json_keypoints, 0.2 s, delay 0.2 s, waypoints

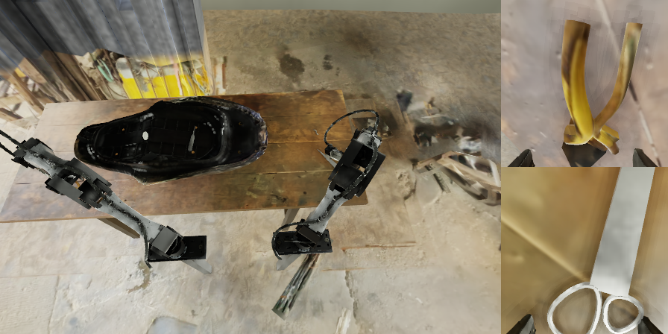R 264 -439 14, -3 1 -100, 67 -74 -3, 76. L 244 633 55, -9 5 -99, 90 -43 -11, 73. Camera -184 -27 989, 46 -2 -89, -5 -100 0
{"right": {"points": [267.9, -440.2, 134.1, 232.1, -403.6, 15.4, 296.6, -474.7, 12.9]}, "left": {"points": [255.1, 626.6, 174.0, 285.6, 612.5, 49.7, 201.8, 652.5, 59.6]}}

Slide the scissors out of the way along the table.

{"right": {"points": [295.8, -425.6, 134.1, 262.3, -390.2, 14.3, 327.8, -461.2, 14.0]}, "left": {"points": [265.0, 579.4, 244.0, 298.0, 567.0, 121.2, 225.4, 616.1, 128.2]}}
